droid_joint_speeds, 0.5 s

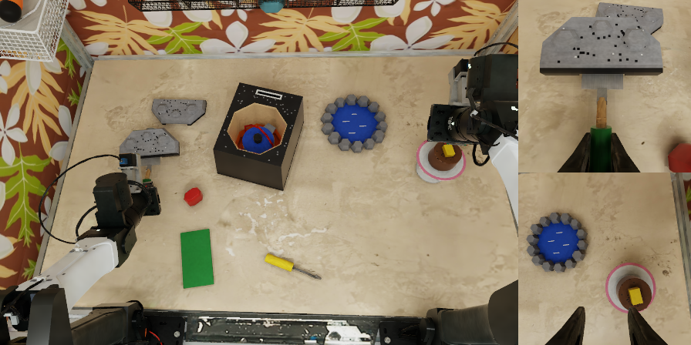R joints -3 90 83 -52 0 3, 396 -322 206, 50 -4 -86, -9 -100 0, 42. L joints 3 75 20 13 -1 -1, 322 323 53, 74 5 -68, 7 -100 1, 20. Camera 3 0 866, 40 6 -91, 3 -100 -5

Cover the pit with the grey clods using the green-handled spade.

[0.00, 0.00, 0.00, 0.00, 0.00, 0.00, 0.55, -0.19, -0.04, 0.45, -0.54, -0.10, -0.09, 1.00]
